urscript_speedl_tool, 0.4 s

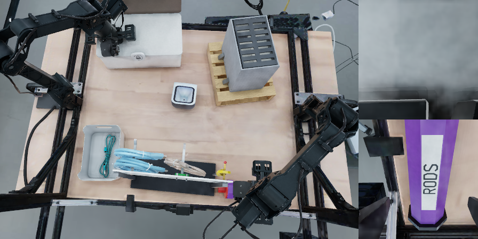R 262 844 -8, 22 97 -3, 8 1 100, 77. L -238 848 551, 11 96 26, -99 12 -2, 2. Camera 942, 0 96 27, 100 0 0

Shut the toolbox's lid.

speedl(in_tool([0.000, 0.000, 0.000, 0.00, 0.00, 0.00]), a=5) # right
rq_move(6) # right
speedl(in_tool([0.005, 0.001, 0.005, -0.02, 0.01, 0.00]), a=5) # left
rq_move(179) # left
